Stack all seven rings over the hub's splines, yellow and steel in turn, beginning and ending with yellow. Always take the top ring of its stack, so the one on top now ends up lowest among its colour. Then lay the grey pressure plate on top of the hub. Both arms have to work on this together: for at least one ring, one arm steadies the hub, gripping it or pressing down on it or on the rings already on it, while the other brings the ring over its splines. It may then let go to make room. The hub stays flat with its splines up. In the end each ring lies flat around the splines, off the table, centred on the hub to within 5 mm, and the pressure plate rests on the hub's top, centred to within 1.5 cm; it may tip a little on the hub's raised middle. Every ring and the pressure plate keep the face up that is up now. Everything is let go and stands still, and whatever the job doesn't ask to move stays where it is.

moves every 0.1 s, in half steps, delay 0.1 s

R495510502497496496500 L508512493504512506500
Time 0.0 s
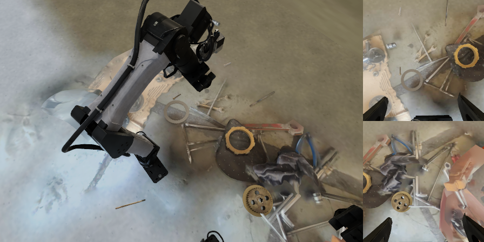C566 R596625235540587529561498421092 L511627343535590526560500420092

R487520505495490493500 L513526486505524512500
R478536505491486487500 L521536479510536516500
R470540507488480483500 L524538478514542518500
R465544507486478480500 L525538477515546519500
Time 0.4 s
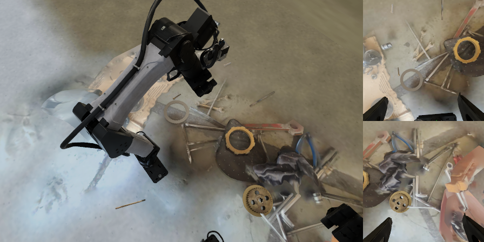C566 R592631237542586529567492426092 L515634339532592522545506411092

R466548506484476479500 L522536477515548519500
R466554506481476480489 L522536477515548519489
R467554504479476479489 L522538477514550518489
R469554505479476479484 L522540477513550520484
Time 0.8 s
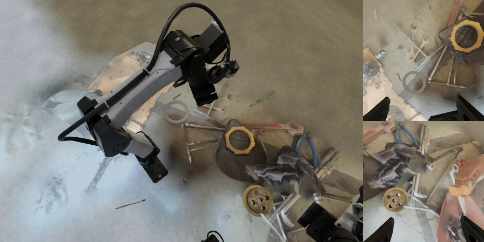C566 R586641239546584529576480438078 L519641335528594519521514403079

R470554503480478477489 L524542478513550520489
R472554502478478476484 L526544479511552519484
R470554501478480476489 L526544479511552519489
R473552500478480476484 L527542477509552518484
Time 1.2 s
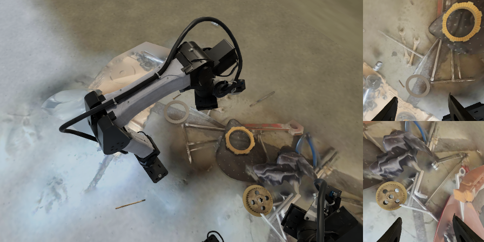C566 R580649241550582529581468451060 L522648331523596517498518402061

R475552501478482476489 L527542477509552518489
R477552502478482476484 L527544477507552517484
R477552502478482476489 L527546477508552515489
R478552500477484473484 L528546476506554514484
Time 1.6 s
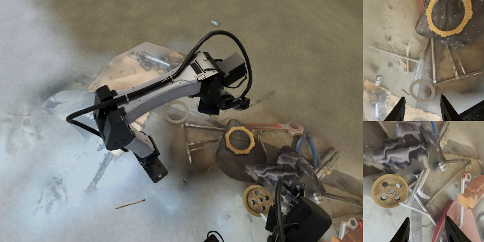C566 R574659243554579528583455467039 L526655327519597514472519406040

R478550500479484474489 L526544475506554516488
R479548501480486472494 L526544475504554515494
R479548501482486473500 L526544475504554515500
R479548503482488473500 L527546473505556513500
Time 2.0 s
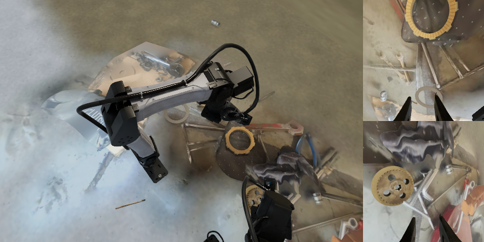C566 R568669245559576527580441488028 L531663323514598511444517419029

R479548501482490473500 L527546473503556512500
R480548504482490473500 L527546473502556514500
R479548506482490473500 L527546473500556513500
R477540506482488473500 L527546473501556512500
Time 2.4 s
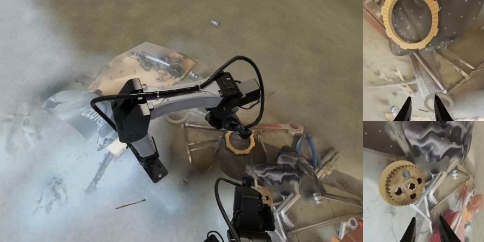C566 R562678246564573525574433506028 L535671319509599509424512437029

R477536506483488472500 L525544472499556511500
R479530507486490473500 L526542470497556512500
R483530507488492474500 L527540468497556512500
R493526505496498480500 L531534468496558509500
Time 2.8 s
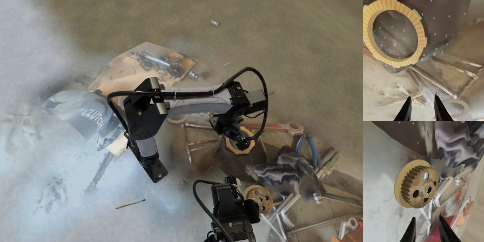C566 R557685248569569521565428523028 L537678316503600507410506456029

R501522503503502488500 L536524467493558505500
R505514498506504492500 L539516470492556503500
R505508498505502494500 L545506471492550498500
R504504497505502494500 L542500474493542496500
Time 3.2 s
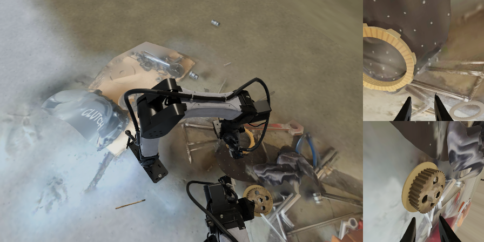C566 R557688248571567521563426523028 L540684312497600504402497483029

R504502497505502494500 L535500479494530495500
R504500497505502494500 L529502485494520495500
R504500500504502495500 L526504488495514493500
R504500500504502495500 L527508486495512493500
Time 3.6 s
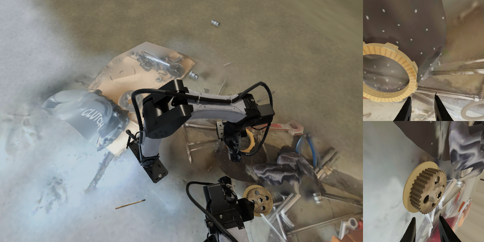C566 R557689248571567521563426523028 L542685311496600504400497491029

R504500500504500495500 L522504486494508495500
R504498497 L516506486493506496500
L515506487493506496500
L513504486495506496500
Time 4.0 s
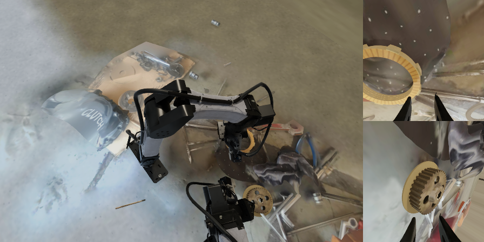C566 R557689248572565522562424522028 L543686311498600504400498493029

L511504487495504497500
L509504487495504497500
L509504487494504499500
L507504486494504499500
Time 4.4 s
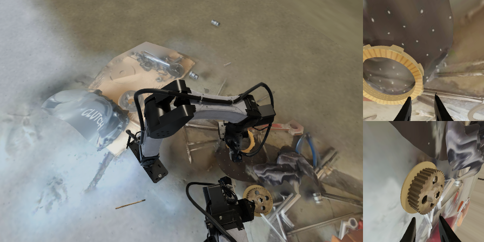C566 R557688248573565523561424521028 L544687311498600503400499493029

L507504486494504499500
L508502488
L506500492
L506500496
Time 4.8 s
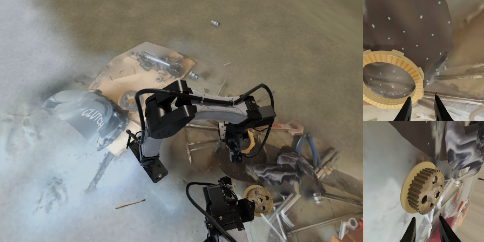C566 R557688248573565523561424521028 L544687310498600501400498495029

L504498500
L504498502
L504498502
L504498502
L504498502
L504496502
L504496502
L504496502
L504496502
R499514502498500499491 L505500504
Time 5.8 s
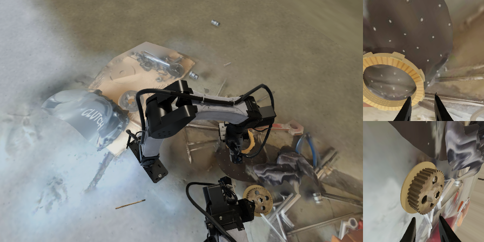C566 R557688248573565523561424521028 L544687309499600501400499495029

R499528502498500499491 L506506505
R499536502498502499486 L507514508
R499538497496502498490 L507520508
R500532500498502499486 L504520506
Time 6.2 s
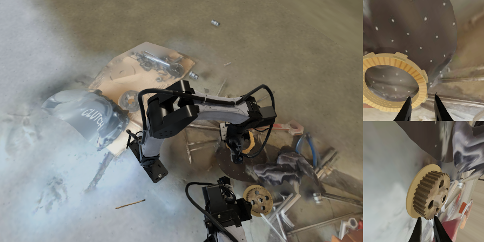C566 R557693249573565523561424521009 L546689310499600501400499495028

R500528500498502499490 L497520505
R500522500 L493518505
R501522498 L487520505
R501518498 L483520503
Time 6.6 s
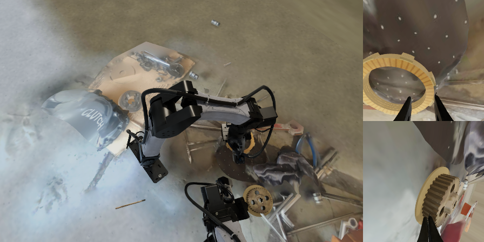C566 R557697249573565523562424521000 L548690310502600501400502495028

R501516498 L481520502499498506500
R501510498 L479518501499498506500
R501508498 L477518502499498506500
R501510498 L477518502498498508500
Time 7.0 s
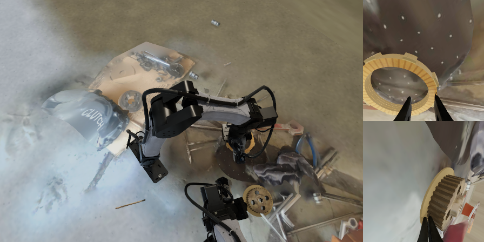C566 R557699249573565522562424521000 L548691310502600501400502496028

R499512497 L475518501498498508500
R497514496 L482512500499500506500
R496512498 L487508500
R496512498 L493504501
